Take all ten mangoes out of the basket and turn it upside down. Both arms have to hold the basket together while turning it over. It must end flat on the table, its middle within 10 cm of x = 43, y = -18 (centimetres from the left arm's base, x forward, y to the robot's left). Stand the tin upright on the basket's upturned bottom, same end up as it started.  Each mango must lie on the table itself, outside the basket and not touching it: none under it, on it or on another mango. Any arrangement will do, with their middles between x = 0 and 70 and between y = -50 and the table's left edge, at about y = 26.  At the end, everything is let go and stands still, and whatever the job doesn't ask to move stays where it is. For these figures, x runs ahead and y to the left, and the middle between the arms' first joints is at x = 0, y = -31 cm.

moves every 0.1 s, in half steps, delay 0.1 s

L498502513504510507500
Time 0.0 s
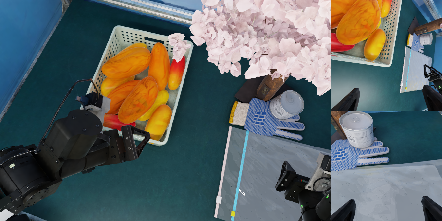C569 R593678278524558578595501470092 L482648289556573540580440498092

L499502528508522516500
L498502551512530523500
L501492567517538526500
L501488571520542529500
L501492571521546531500
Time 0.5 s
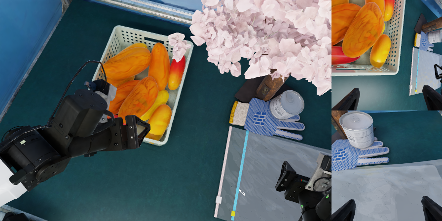C569 R593678278524558578595501470092 L481650297551578537586450488092

L500498568521548531500
L496504565522548533500
L496510558522548533500
L498510551521546531500
L498506539516538524500
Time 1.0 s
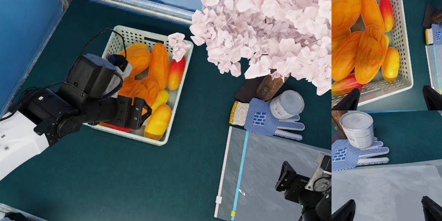C569 R593678278524558578595501470092 L481652311543584533587470462092

L496508533513528519500
L495508529510518511500
L495510529507512508500
L494508527506508506500
L499504528506506504500
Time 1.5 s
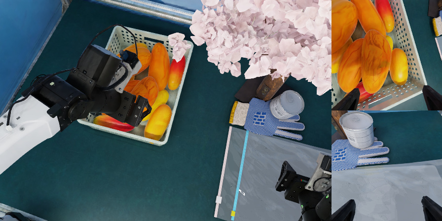C569 R593678278524558578595501470092 L481656315540587530584480449092

L499500530508506504500
L502500531508506504500
L499500530507504502500
L500496525507502502500
L501492523508502499500
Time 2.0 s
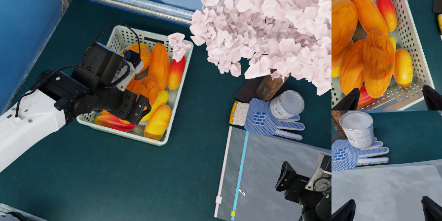C569 R593678278524558578595501470092 L481659317538588529582482446092

L503488520508502499500
L503488520508502499500
L502488518508500499500
L501488521508500497500
L501490516506500498500
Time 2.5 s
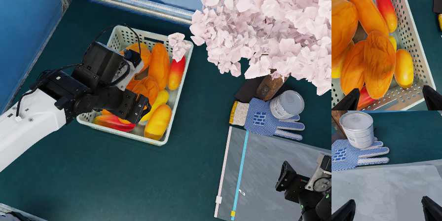C569 R593678278524558578595501470092 L481658318538588530582483446092

L500494513
L502498506
hold
hold
hold
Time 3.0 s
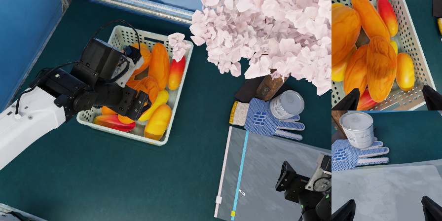C569 R593678278524558578595501470092 L481657320539587531582483445092

hold
L505518509504508499491
L510536518509516495491
L511564520507518496490
L512590511501516497495
L513572502497512499500
L516556497497508497500
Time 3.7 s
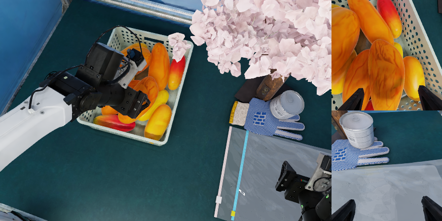C569 R593678278524558578595501470092 L481667324540586532579486440079

L518542496499504496500
L519548494
L519560487493502498500
L511550484492502501500
L508532478492502501500
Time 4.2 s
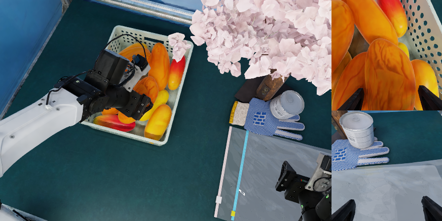C569 R593678278524558578595501470092 L483675326541586532578486439079

L504522475492502501500
L504522473490502501500
L501524472490502501460
L500526468488502502460
L491510461486502503460
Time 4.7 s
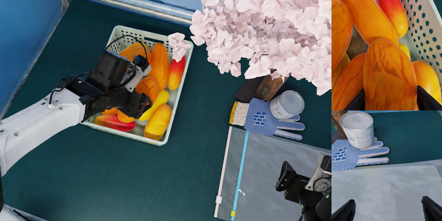C569 R593678278524558578595501470092 L483675326541585532578486439068

L482496453483502506460
L480470452483502506460
L480442454484502503490
L492422471493502498490
L504410486502502493490
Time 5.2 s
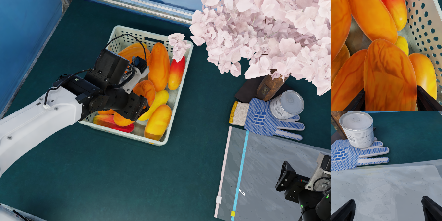C569 R593678278524558578595501470092 L481672323538588528578485440067

L504434488502502493490
L501462485
L497484480495502497490
L499488479495502497490
L501486483
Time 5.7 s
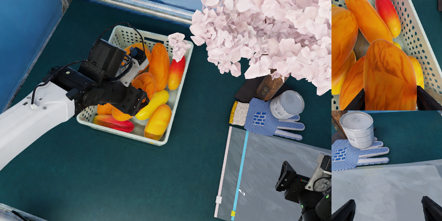C569 R593678278524558578595501470092 L482664324539587530578486439067

L501486485
L502486487
L503488491
L502494493
L501502496
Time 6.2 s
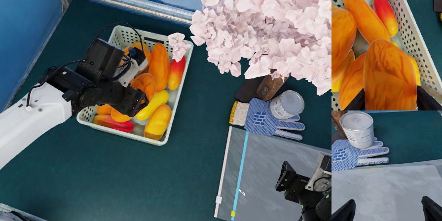C569 R593678278524558578595501470092 L482662322541587529577484439067

L501504496
L499504498
L499504498
L499504498
L499504498
L499504498
L499504498
L499504498
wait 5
L476490510498500501490
L454480520497502503490
L434474535496498501490
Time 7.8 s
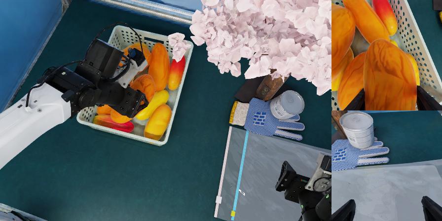C569 R593678278524558578595501470092 L481663322540587527578483439067

L427466552500496500490
L430468555502496499490
L451482537
L451494537498498501490
L448504541496496501490
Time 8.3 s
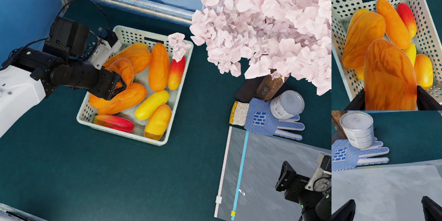C569 R593678278524558578595501470092 L467656331539587531582483445067

L436506553498492501490
L446506546499494503490
L446506546498496501490
L444506546498496501490
L432506555498494501490
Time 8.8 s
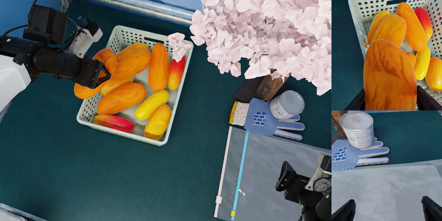C569 R593678278524558578595501470092 L455656338536587534586483451067

L445508544
L447510543498496501490
L446510546497494499490
L434510556497492499490
L442510547498492501490
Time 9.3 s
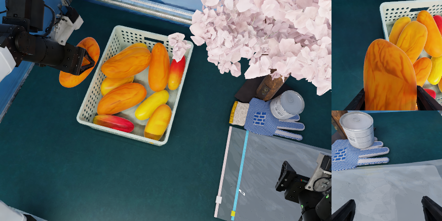C569 R593678278524558578595501470092 L443656347534587537589483458067

L444516546500494500490
L444520546500494500490
L433524558500490500490
L441522551500492500490
L446534548502496499490
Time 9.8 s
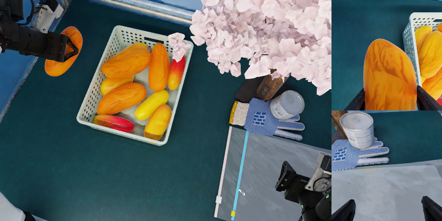C569 R593678278524558578595501470092 L430657357530586541593483466067

L451544548504500501490
L446554558506502500490
L453548554506502500490
L462556549509502501490
L470564542509500501490
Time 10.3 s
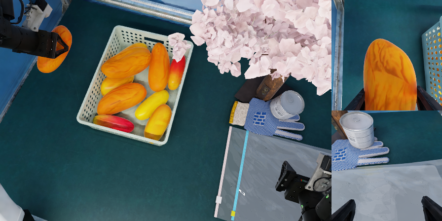C569 R593678278524558578595501470092 L421665364528586542594484470067

L470578544509500501490
L474574530
L479588518499500498490
L486592509497502499490
L492574507
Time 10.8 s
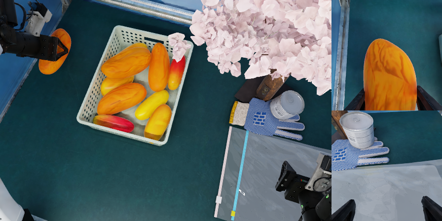C569 R593678278524558578595501470092 L417676368527585544595485472067

L493572504496504499490
L494566500
L495552497496504499490
L496546493495502497490
L494534496495502497516
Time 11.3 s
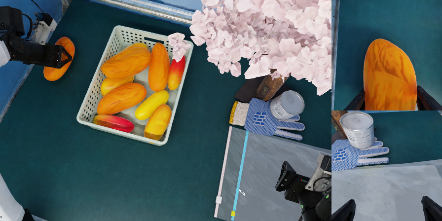C569 R593678278524558578595501470092 L417684367527586543595484472067

L496528493493502498516
L493512485491502499515
L492496477489504497500
L490462472489504497500
L489426474491504499500
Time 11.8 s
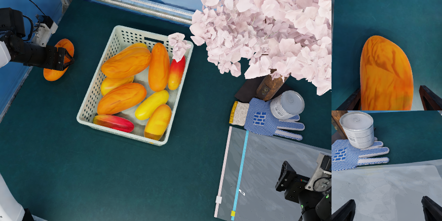C569 R593678278524558578595501470092 L417685365528588539594482472082

L519390481501512502500
L549368483508522506500
L574388482511528507500
L590418480507532508500
L590446480503532508500
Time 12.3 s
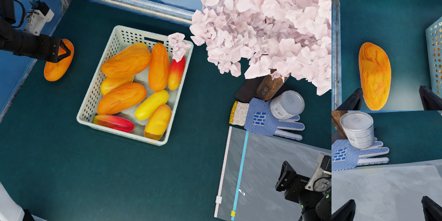C569 R593678278524558578595501470092 L422667362530587539592484465082

L557470487500522506500
L553472489505524509500
L559472488508528510500
L574464488510532511500
L587462488512536511506
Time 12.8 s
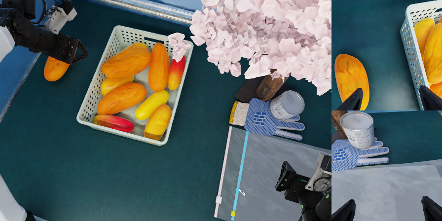C569 R593678278524558578595501470092 L437663359533588534586487450082

L589464489515538512506
L581470490515536512500
L575480492513534513500
L570484494512530511500
L562490496510526509500
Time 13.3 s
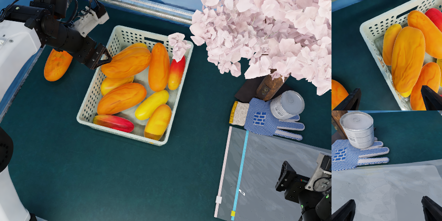C569 R593678278524558578595501470092 L455660356537587531572493431088

L548498499507522508500
L536506501504516507500
L528516501503512508500
L523524501500510506500
L522524503500508506500
